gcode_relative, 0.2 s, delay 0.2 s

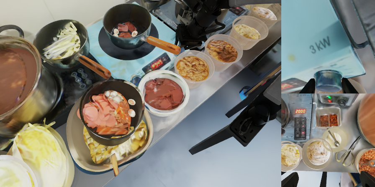R 267 -270 314, 46 2 -89, 1 -100 -1, 92. L 365 242 79, 25 15 -96, -45 -86 -25, 41. Camera 111 665 591, 34 -29 -89, -64 -76 0

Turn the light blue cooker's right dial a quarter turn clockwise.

T1 G91 G1 X0.0 Y0.0 Z0.0 A0.0 B0.0 C0.0 S92.0
T2 G91 G1 X0.3 Y-0.3 Z0.6 A0.0 B-0.2 C0.0 S55.2
